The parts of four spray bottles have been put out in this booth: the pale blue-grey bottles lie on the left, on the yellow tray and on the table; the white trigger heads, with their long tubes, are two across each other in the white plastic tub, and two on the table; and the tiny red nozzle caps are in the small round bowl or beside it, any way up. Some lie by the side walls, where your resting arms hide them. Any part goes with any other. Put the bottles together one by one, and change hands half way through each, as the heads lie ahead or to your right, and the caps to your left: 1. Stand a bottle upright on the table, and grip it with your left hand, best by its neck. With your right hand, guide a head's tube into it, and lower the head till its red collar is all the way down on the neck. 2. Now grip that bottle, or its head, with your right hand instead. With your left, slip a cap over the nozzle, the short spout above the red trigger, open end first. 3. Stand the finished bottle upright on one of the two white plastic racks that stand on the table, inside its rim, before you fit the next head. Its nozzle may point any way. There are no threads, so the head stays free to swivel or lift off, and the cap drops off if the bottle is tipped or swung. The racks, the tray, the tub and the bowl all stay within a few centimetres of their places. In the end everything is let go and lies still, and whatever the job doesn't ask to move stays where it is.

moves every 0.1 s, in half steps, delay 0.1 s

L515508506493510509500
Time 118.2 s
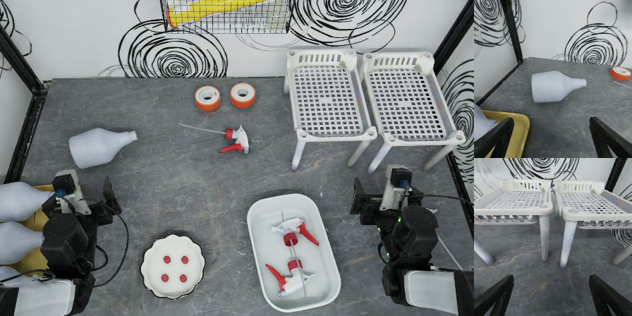C559 R578684346500529596600499500091 L418680343479522595598498522090

L529516511488518519500
L563528529476538534494
L593536547469554547494
L624540564461572560488
L639550568456582569490
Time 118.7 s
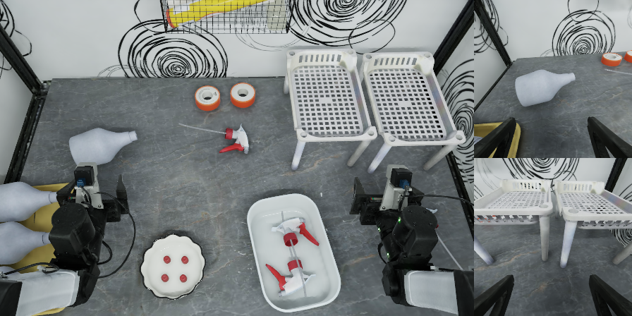C559 R578684346500529596600499500091 L429682350495529595598518500081

L646558565451588575488
L646566559449592579490
L643572550445592580488
L640574544442592582490
L635572537443592580488
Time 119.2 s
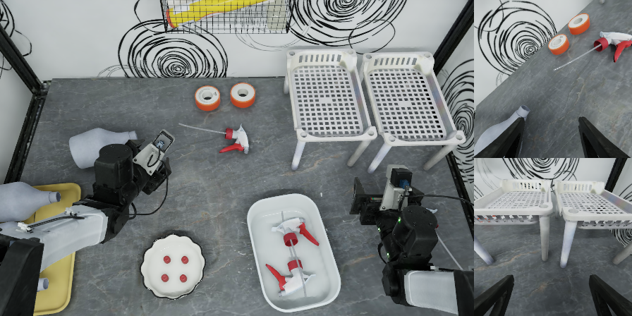C559 R578684346500529596600499500091 L458685370523555581566552446060

L628572529443590580491
L614570521445584574489
L603566516448578569492
L582558505455564557493
L564552499461552546500
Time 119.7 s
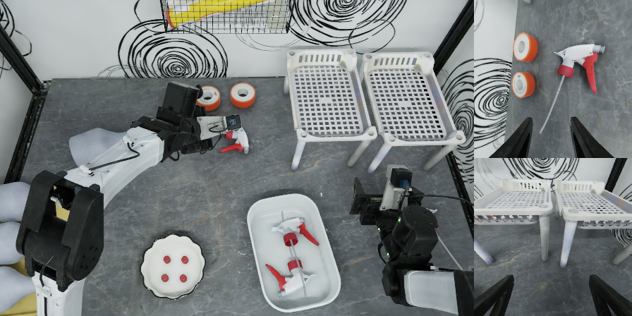C559 R578684346500529596600499500091 L486688387527579555509555417044

L536546482468536535500
L517540474473524525500
L498538464476514519500
L493530469481508512500
L495526475485504508500
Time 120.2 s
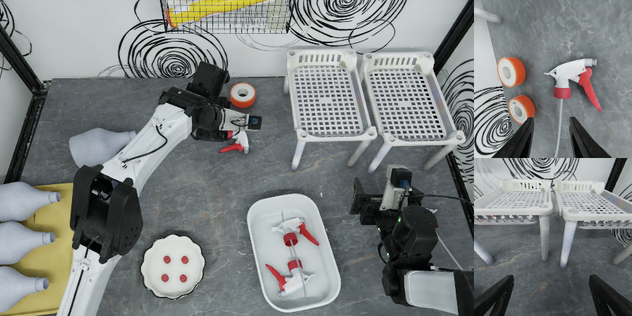C559 R578684346500529596600499500091 L492691388524587544489547412043

L496524479489504507500
L500520484491502505500
L500520486492502503500
L501518488494502503500
L501514492
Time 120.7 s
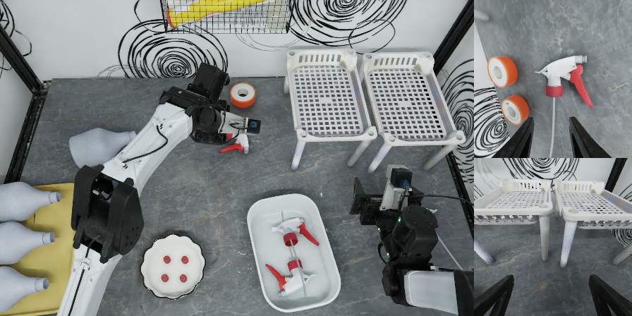C559 R578684346500529596600499500091 L491694386522589540487543411043

L502504496
hold
hold
hold
hold
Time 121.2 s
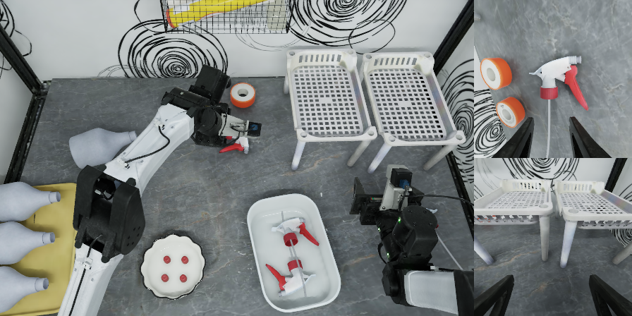C559 R578684346500529596600499500091 L491694386522589539486542410043

hold
L504502504
L505506509502500498500
L508518515504500500500
L512530517
L515538524506502501500
L517540526506502501500
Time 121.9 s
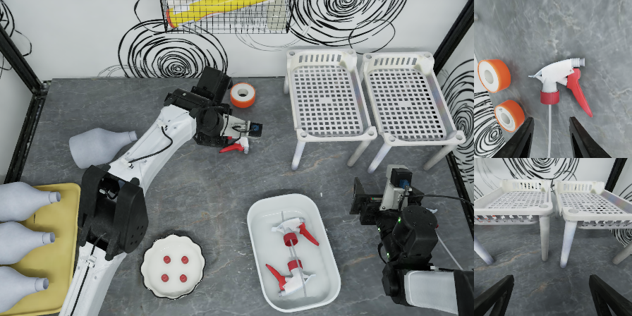C559 R578684346500529596600499500091 L493698388522589539486542411043

L513534526506502499500
L513526526506500499500
L509520523
L510516521
L504512515
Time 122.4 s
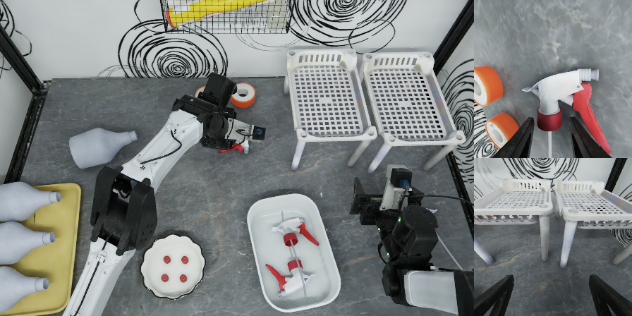C559 R578684346500529596600499500091 L495705391523589540485544411043

L503510508
L501504506
L501500506
L502500504
L502500504
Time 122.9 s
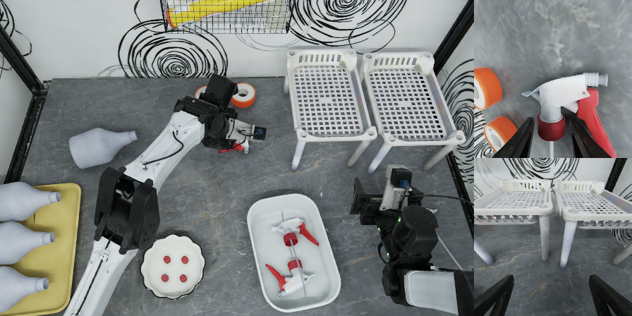C559 R578684346500529596600499500091 L495706392523589540485544411041

L502500504502500500494
L500500504502500500494
L500500504502500500488
L500502502502500500488
L500502502500500500488
L500502500500500500488
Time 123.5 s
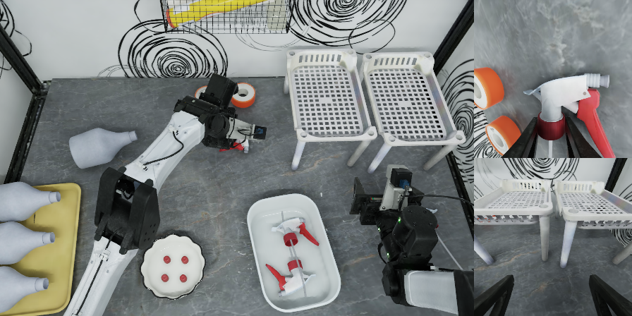C559 R578684346500529596600499500091 L495706393523588541485545412031

L500502498500500500494
L498502498500500500494
L499496494500500500494
L497488488500498500504
L490472461
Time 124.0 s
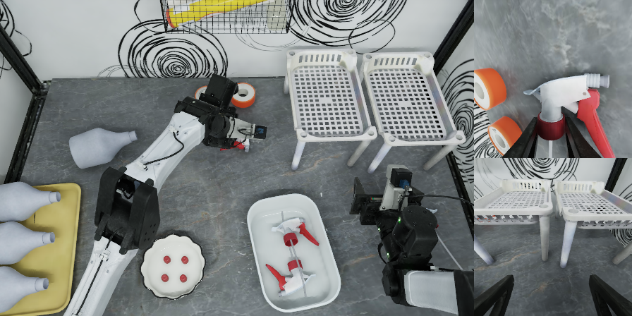C559 R578684346500529596600499500091 L496706393523587543486547413031

L485454438
L484436424
L488422428498500500500
L495420457504498496500
L496422479509496493500
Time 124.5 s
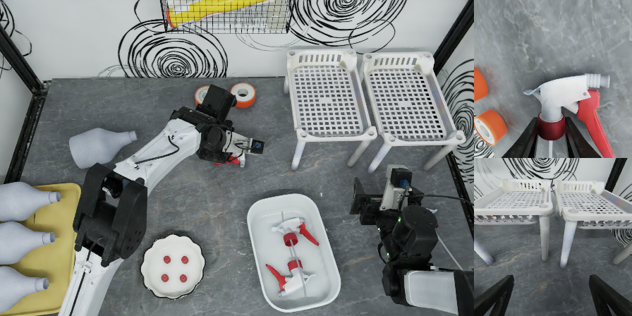C559 R578684346500529596600499500091 L493703379520591537482541410031

L498436496509496493500
L498452500507496495500
L498460502507496495500
L498460502507496495500
L498460502507496495500
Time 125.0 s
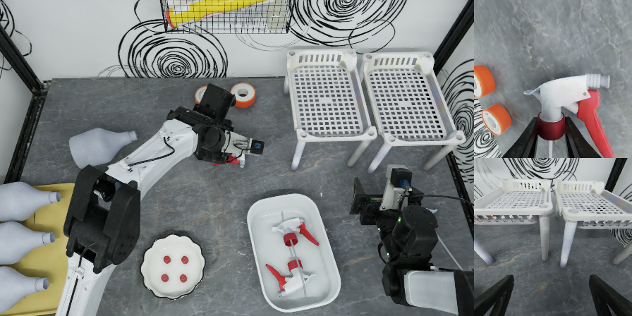C559 R578684346500529596600499500091 L492701378521590538483542411031

L500454502507496495500
L502454504507496495500
L502468504504498496500
L500488502
L498504500
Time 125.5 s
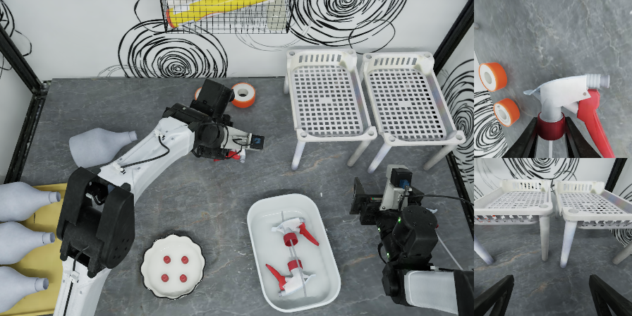C559 R578684346500529596600499500091 L493694379523588542485546412031

L498506500
L498506500
L498506498
L500506500
L500506500
L500504500
L500506500
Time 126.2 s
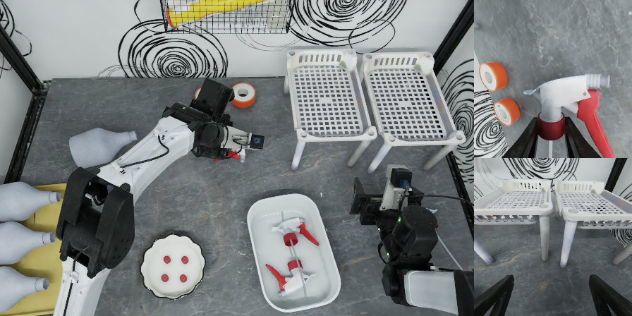C559 R578684346500529596600499500091 L493694379522588542485545412031

L500508500
L500508500
L500508500
L500508500
L500508500
L500506500
L500506500
L500506500
L496506498502488498500
L494502495506474497500
L491512459507454495500
L490508424509440495500
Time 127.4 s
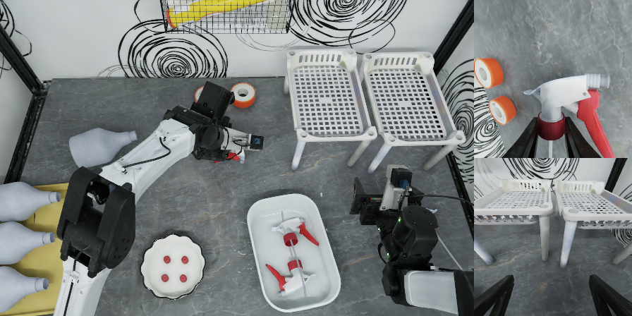C559 R578684346500529596600499500091 L491700376517589542493543410031

L497492403515434494500
L506474408523430491500
L505474436525440489500
L499486460521450488500
L491494487517464490500
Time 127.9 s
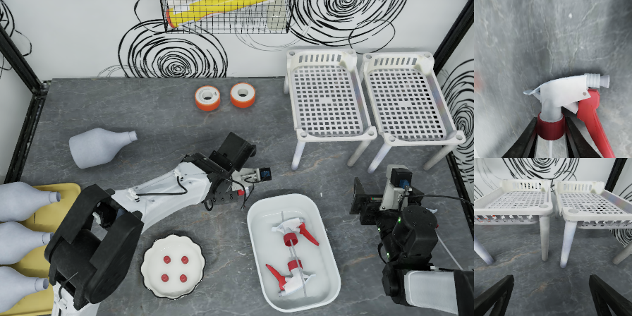C559 R578684346500529596600499500091 L493706354502589546520545413031

L486498502513476493500
L486500502508486497500
L488502499506490499500
L488502497504494500500
L486502496
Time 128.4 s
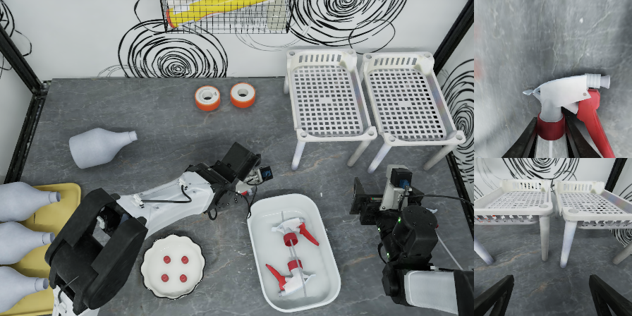C559 R578684346500529596600499500091 L493706355500586551530549418031

L487502494502496500514
L487502494500496502510
L489500493500498502506
L491500495
L491500495
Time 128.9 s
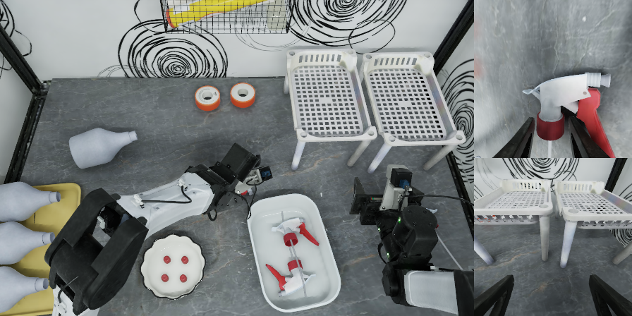C559 R578684346500529596600499500091 L492707355500586552531549418041

L491498495
L491500495
L493500495
L494500495
L496498498
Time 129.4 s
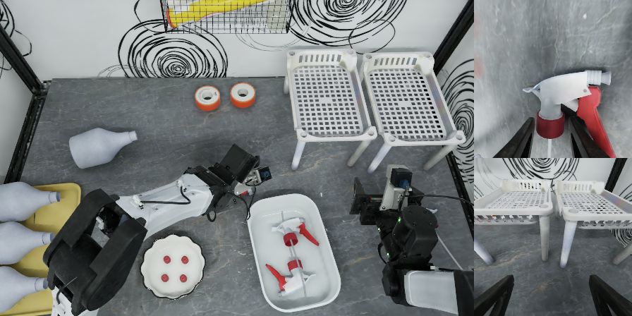C559 R578684346500529596600499500091 L492706355500585552531549419041

L496498498
hold
hold
hold
hold
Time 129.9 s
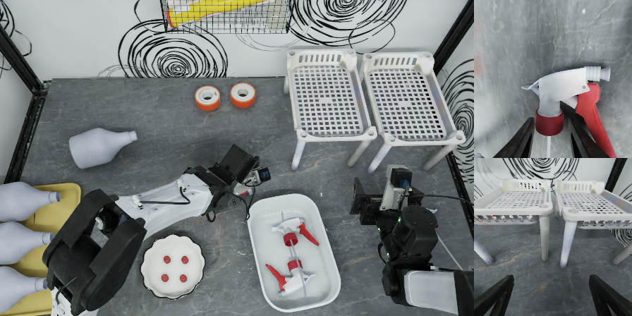C559 R578684346500529596600499500091 L491707355499586551530549418041

hold
R499516494489510505500 L500494498
R496532485477518509500 L499490494500500500500
R462526480468526517494 L500474486
R434510478463534522494 L504458482
R398490480458538530488 L497442488500502498500
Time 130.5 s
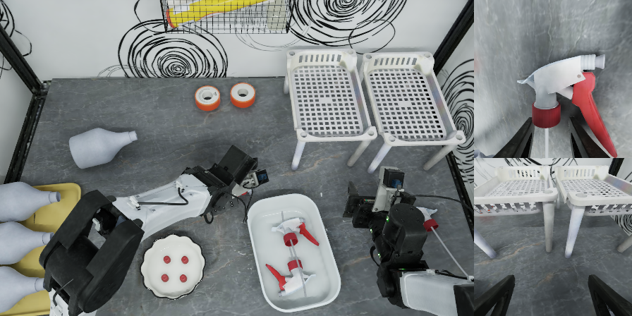C559 R569685345502539592600505496085 L489706352497587549529547417041

R386492475448546532488 L486434496500502498500
R383502465438552531488 L452440515496502502500
R386512457432556529488 L424446532492502503500
R389524451427558526488 L391448552487498505508
R391528447427556526488 L380444561485500504508
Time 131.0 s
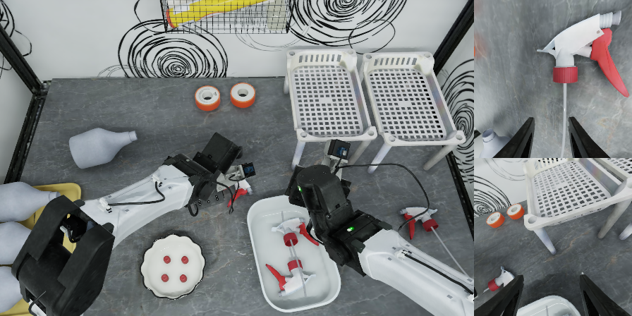C559 R533675346501563577593527476063 L475697354491589544530544416044

R399534452424558530488 L380438563485502504509
R402540459420558533488 L381438559483506504505
R409564472411560540488 L383442557483506504507
R414580478405562544492 L383454557481506504500
R423590487402560545500 L397476553481506504505
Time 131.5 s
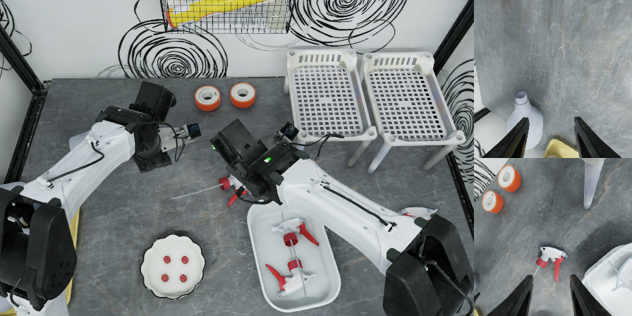C559 R504679349497590544572533439043 L445682369485591538535541416056

R432590498404558546500 L412494548479506504500
R459580503419546537500 L446504532482508502500
R478570502432536531500 L473506523486508498500
R509552489450524516500 L499512510490510497500
R528540487463516508500 L515514506494510495500
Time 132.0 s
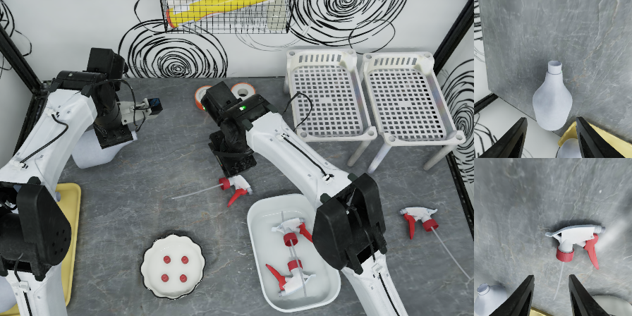C559 R494693359477597509542518411042 L428678375481593530535535413058

R534528480474508499500 L517518508496508496500
R528522483482504496500 L519516510498506496500
R520522482485502494500 L517516512498506496500
R516522480487500494500 L517516512498504496500
R516522480487500494500 L515514514
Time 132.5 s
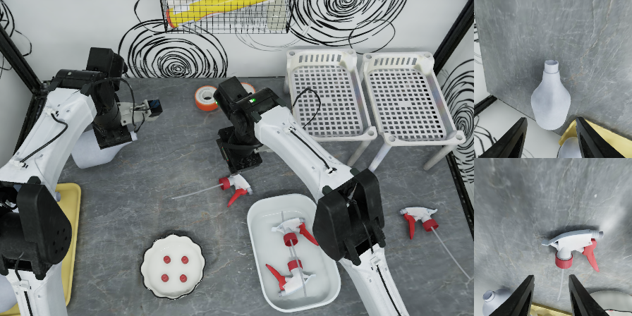C559 R496694359475597506539516409042 L429679375482594529534534412058

R516524480487500492500 L513508512
R516524480487500492500 L509500507
R516522482487500492500 L507494505
R516522484489500493500 L504494502
R512518487491500495500 L500496502
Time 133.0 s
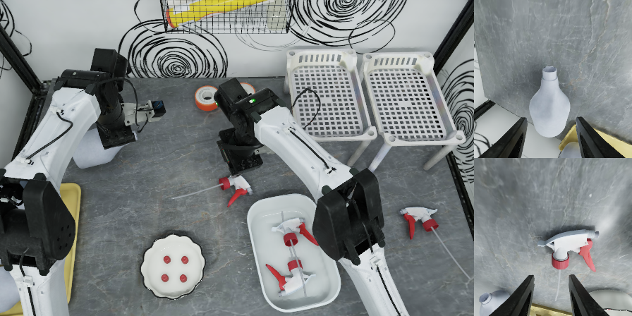C559 R497696358477597502540511409042 L430680376484594529534533412059

R505506494
R502498498
hold
R498494504
R498494504
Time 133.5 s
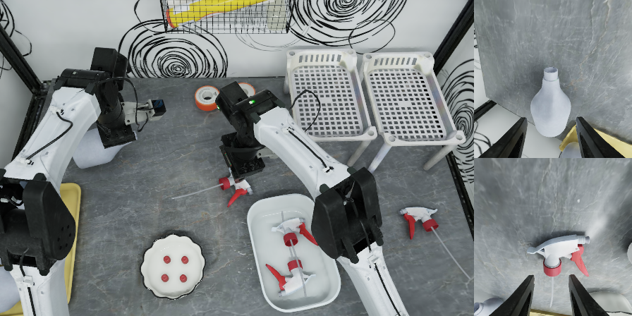C559 R499697356478598499540508409042 L431680376484594529534533412059

R498498504
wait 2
R488500501499498512500 L499510508502502498500
R478500500497496526500 L500520518506504497500
R478514498492494535500 L497546526504504496500
R481518494489494541500 L495570530503506494500
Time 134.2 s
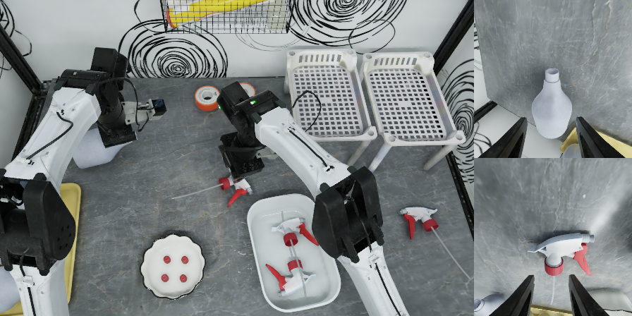C559 R498703355471595492540505409042 L431683378485594531532534412059

R474506501496494540500 L492586531500504496500
R466496502502494534500 L487592529
R500500500500500500500 L500500500500500500500
R500500500500500500500 L500500500
R504500502501500494500 L500484500
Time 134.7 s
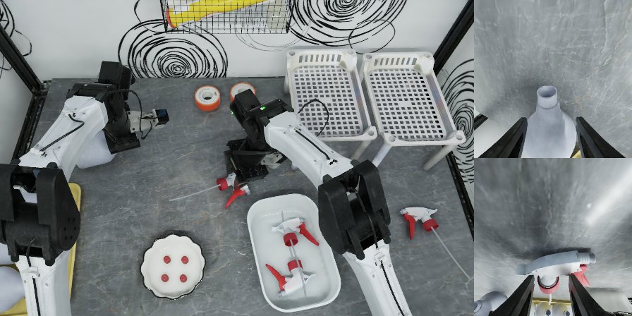C559 R498704356463592490539506408042 L430693380486595529531532410059

R502502498 L498484504
R503506494 L498486500
R501506494 L496486500
R501506494 L496486502
R500504496 L498486500
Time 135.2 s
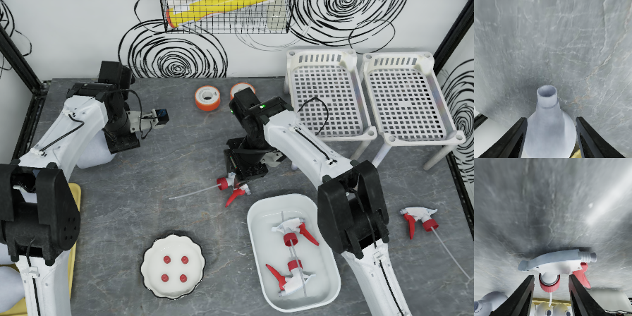C559 R498704356464593490539505408042 L430693380486595528531532410059

R502504498 L498484502
R502504498 L498484502
L498484504
L500488502
hold
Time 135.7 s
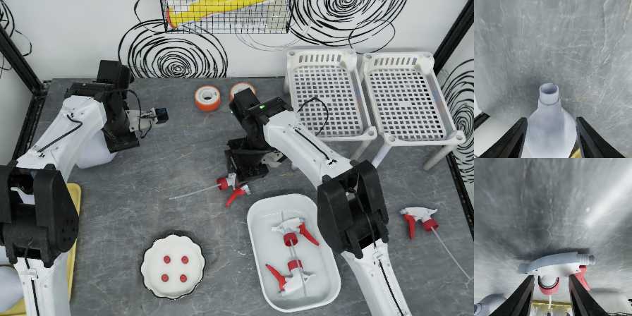C559 R498704356465593490539505408042 L430691380486594531531534411059

hold
L498504498
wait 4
R501500494498500498500 L498500504
R503500490496500496500 L495496507
R501490492 L492506513502500498500
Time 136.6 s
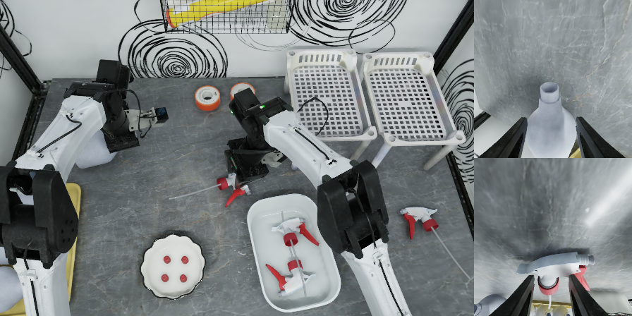C559 R499704355466593489539504408042 L430691380486594530531533411059

R496478496500498500500 L492514517
R490472499501498506500 L490530521502500498494
R486470498501496512500 L490546521500500498494
R484474496500494516500 L494554515498500500494
R480474496500494520500 L497560510494502499500
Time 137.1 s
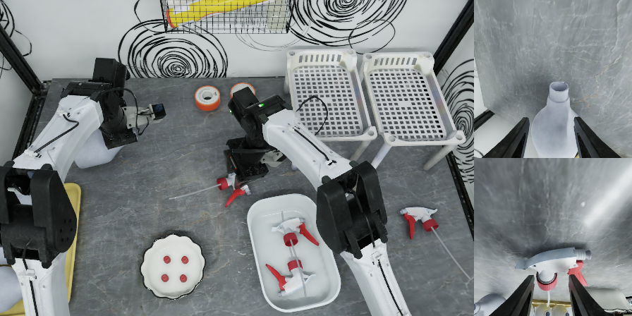C559 R498703355465593488540503409042 L428691383486593535533537413053

R482476496500496520500 L498556502492502499500
R486478498502496518500 L498546500492502499500
R490476501502496514500 L498540500492502499500
R489470505507498513500 L498538500492502499500
R491468507507498511500 L500538500492502499494
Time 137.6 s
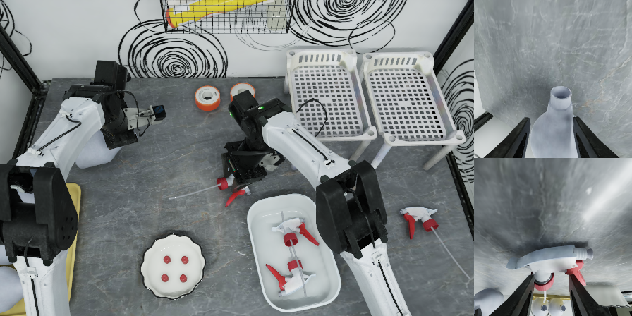C559 R496704353461591484542503409042 L428693384486593534532537413052

R493468507507500509500 L500538500492502499494
R495468507507500509500 L500532500494502499488
R497472506505500507500 L500514502498500500488
R499482506 L500498504502500500488
R502496504 L502494504502500500488
